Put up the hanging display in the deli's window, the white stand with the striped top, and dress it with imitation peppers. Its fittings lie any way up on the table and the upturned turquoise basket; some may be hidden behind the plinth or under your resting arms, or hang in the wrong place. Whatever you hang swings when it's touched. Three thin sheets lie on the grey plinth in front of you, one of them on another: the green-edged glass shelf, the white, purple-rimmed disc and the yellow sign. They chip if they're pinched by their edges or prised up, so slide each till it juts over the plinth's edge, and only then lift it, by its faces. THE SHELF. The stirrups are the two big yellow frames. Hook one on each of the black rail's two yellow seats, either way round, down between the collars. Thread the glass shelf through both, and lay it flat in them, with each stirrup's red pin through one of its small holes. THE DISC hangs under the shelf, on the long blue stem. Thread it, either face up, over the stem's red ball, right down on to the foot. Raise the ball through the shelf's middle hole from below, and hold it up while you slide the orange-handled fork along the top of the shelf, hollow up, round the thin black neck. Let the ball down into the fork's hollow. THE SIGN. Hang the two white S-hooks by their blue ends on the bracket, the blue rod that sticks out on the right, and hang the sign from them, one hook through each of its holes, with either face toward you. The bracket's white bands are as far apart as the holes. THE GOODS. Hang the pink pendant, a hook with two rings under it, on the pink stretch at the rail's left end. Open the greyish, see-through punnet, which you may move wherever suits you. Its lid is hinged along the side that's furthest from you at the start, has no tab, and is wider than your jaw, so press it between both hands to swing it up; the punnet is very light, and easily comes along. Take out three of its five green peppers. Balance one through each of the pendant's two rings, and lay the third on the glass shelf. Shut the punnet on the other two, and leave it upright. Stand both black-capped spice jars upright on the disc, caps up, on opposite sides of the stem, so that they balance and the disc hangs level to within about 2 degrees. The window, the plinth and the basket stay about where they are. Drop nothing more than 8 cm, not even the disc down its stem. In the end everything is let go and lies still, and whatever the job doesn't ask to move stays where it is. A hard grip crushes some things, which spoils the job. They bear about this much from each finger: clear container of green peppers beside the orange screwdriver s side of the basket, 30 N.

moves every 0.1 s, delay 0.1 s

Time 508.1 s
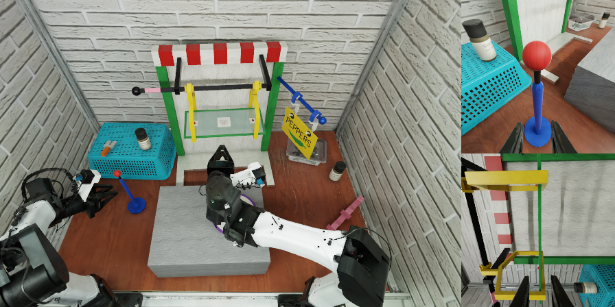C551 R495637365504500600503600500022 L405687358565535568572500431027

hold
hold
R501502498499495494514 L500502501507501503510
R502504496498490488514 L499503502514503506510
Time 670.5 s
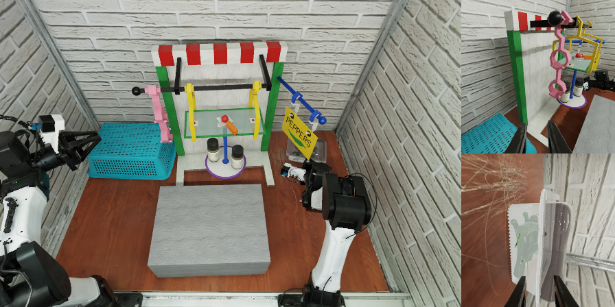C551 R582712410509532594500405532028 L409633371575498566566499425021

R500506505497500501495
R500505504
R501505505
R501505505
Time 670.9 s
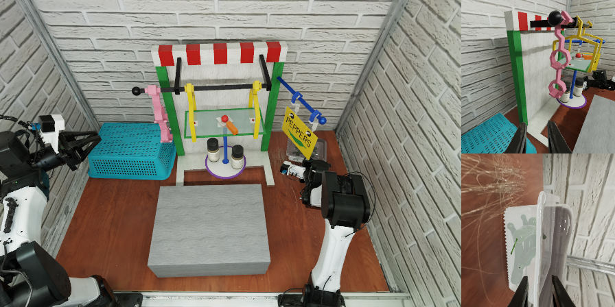C551 R582713411509532594500405533024 L409633371575498566566499425021

R500505505
R500504502498500501495
R500504501498500501495
R500504500498500501493
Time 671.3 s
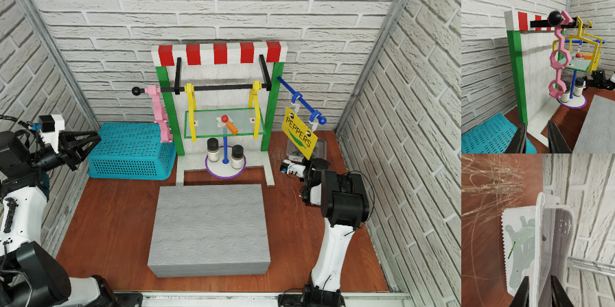C551 R582713413509533594500406533019 L409633371575498566566499425021

R500504501499500501493
R500504500499500501493
R500504501
hold
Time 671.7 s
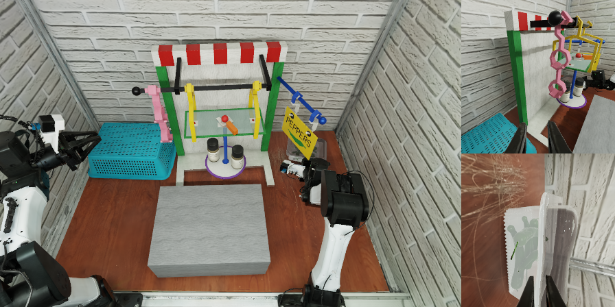C551 R582714413509533594501406534012 L409633371575498566566499425021

hold
hold
hold
hold
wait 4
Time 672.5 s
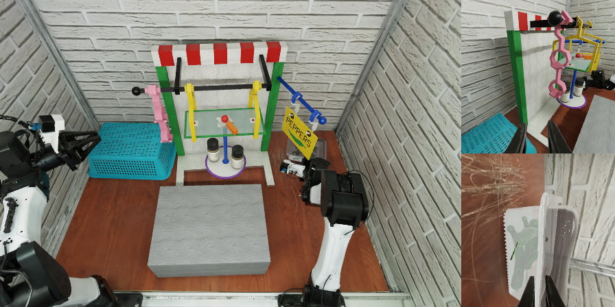C551 R582714414509533594501406534011 L409633371575498566566499425021

hold
R500500499500500501495
R500500499500500500495
hold
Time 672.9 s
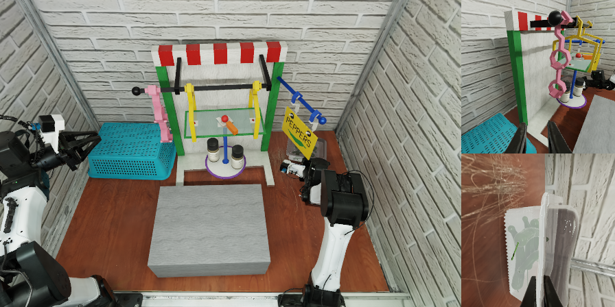C551 R582714414509534594501406534007 L409633371575498566566499425021

hold
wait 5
R500497499503500500500 L510505492506502505488
R500494499506500499500 L519510484511503510488
R500491499509500499500 L527515477516505515485
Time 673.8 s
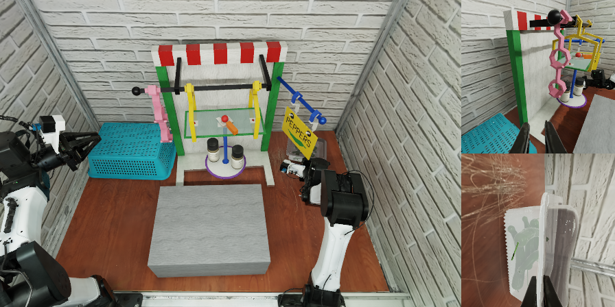C551 R582714414509533594501406533007 L410635370575499566566501425011

R501488500512500499500 L531512472520505518492
R501484501514500498500 L530512471522505519500
R501481502515500498500 L529516471522504518500
R500478502516500498500 L528518473521504518500
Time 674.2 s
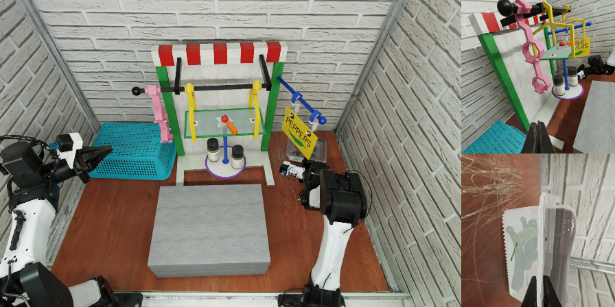C551 R582714413509527596500404527007 L420639362579500561559524423000

R501476502517500498500 L528518474521504518500
R501476502517500499500 L527517474521504518500
R501475501517500499500 L526519474521504517500
R501475499517500499500 L525520474521504517500
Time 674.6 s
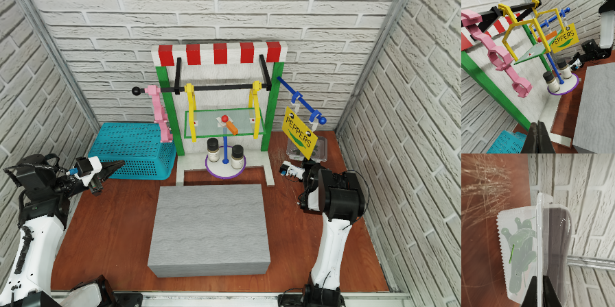C551 R582711414509516598499401516006 L430644353583502556547552429000

R501474497516500499500 L524520474520504517500
R504472484513500499500 L521518476519503516500
R507469471510500500500 L519518478517503515500
R509468468508500500500 L515516483514502513500
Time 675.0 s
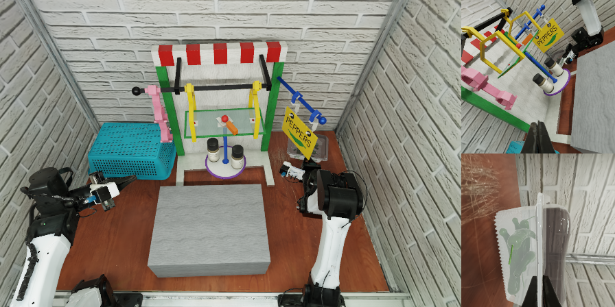C551 R582710411509510599498401510006 L437648346585504552535570438000

R509456467509501500506 L514517483513502512500
R507449467509500500500 L514518482513502512500
R503455469507500500500 L513517483511502511500
R501460468504500500500 L514517481513503513500
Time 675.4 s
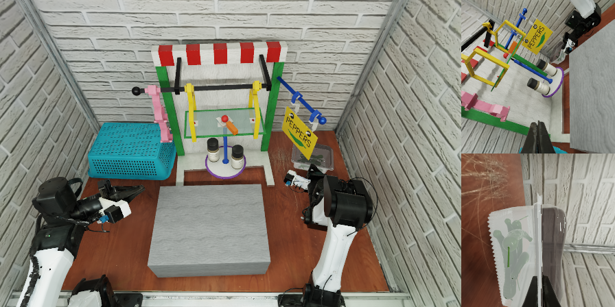C551 R584706398511512599499401512005 L443652340587507549523582448000

R497468466500500501500 L514519480515503514500
R497477473 L510518484511502511500
R495479475497500501500 L510519483511503512500
R493483475495501501500 L511519482513503513500
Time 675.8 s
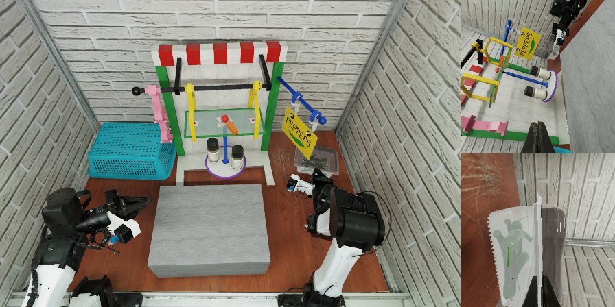C551 R583698388511513599499401513005 L448655333588510547510592461000

R490485469492502501500 L514523477515505515500
R489484469493502501500 L514525475516504516500
R488488472492502501500 L511524477517504517500
R488496473490502501500 L509525478517504517500
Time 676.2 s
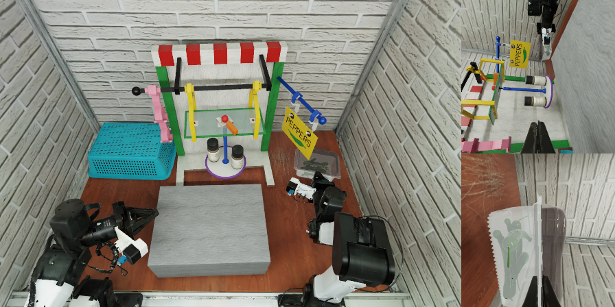C551 R580691379511518598500402518005 L453660325590514542495597478000

R493501481492502501500 L503521488511501513500
R494502482492503501500 L501520489510501512500
R495503483493503501500 L501518490510501511500
R494498482494502501500 L502518487510502511500
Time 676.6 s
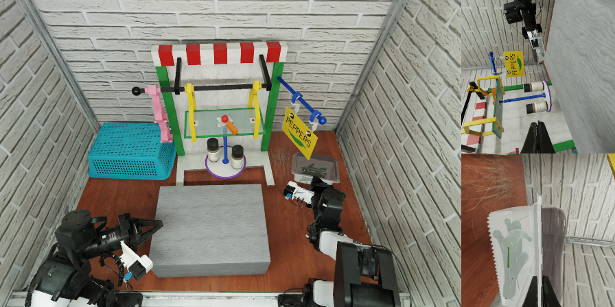C551 R577691373511526596501403526005 L456664320589520540482598492000

R497495487497502501500 L501514491507501508500
R498496489498502501500 L499510497504499505500
R497498490498502501500 L498507501501498503500
R496495490 L498506500
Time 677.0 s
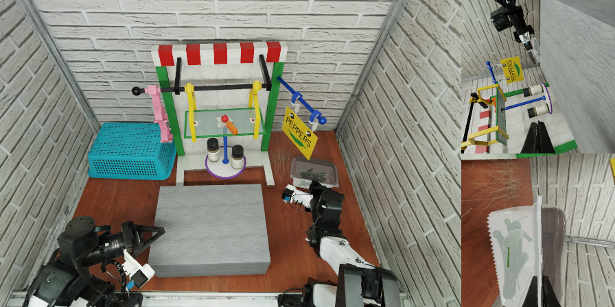C551 R575691369512531594501405531005 L457667317589523540475597500000

R496492491500502501500 L498504500
R497492491 L499503499
R497493491 L499503499
R499493493501502501500 L500502499
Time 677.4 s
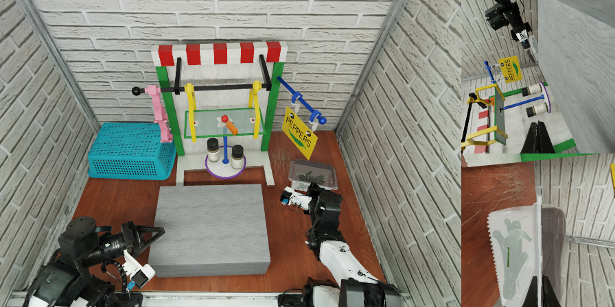C551 R573690367512533594502405533005 L457668317588524541474597500000

R500494495
R501494497
R501494499
R500492500503501500500
